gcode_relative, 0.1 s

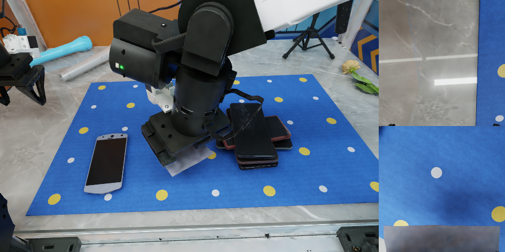R 148 38 86, 20 17 -96, 55 -83 -3, 78. L 285 371 107, 8 -1 -100, -7 -100 0, 77. Camera -108 26 392, 72 0 -70, -3 -100 -3

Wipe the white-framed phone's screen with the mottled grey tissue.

T1 G91 G1 X-2.0 Y8.3 Z-0.2 A0.1 B-0.1 C-0.2 S66.8
T2 G91 G1 X0.0 Y0.0 Z0.0 A0.0 B0.0 C0.0 S75.9
